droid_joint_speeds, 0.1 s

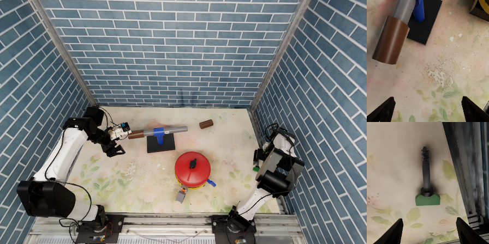R joints -34 107 80 -67 2 -11, 263 -491 71, -9 2 -100, -39 -92 2, 70. L joints -1 86 83 -73 22 55, 300 237 204, 21 -37 -91, -86 -51 1, 86. Camera -108 -59 899, 63 -1 -78, 0 -100 2

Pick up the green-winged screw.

[0.01, 0.00, -0.01, 0.01, 0.00, -0.01, 0.24, 0.00, 0.00, 0.00, 0.00, 0.00, 0.00, 0.06]
